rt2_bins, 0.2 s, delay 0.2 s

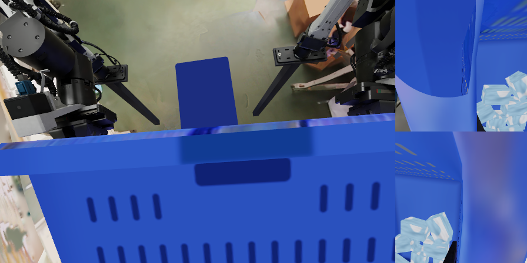R 438 -188 1329, 99 14 -4, 14 -99 4, 11. L 443 277 1324, 99 -15 -6, -15 -99 -2, 10. Camera 460 15 1632, -21 -6 -98, 7 99 -7

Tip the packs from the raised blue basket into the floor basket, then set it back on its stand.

0 128 128 128 128 128 127 255 128 128 128 127 128 128 255
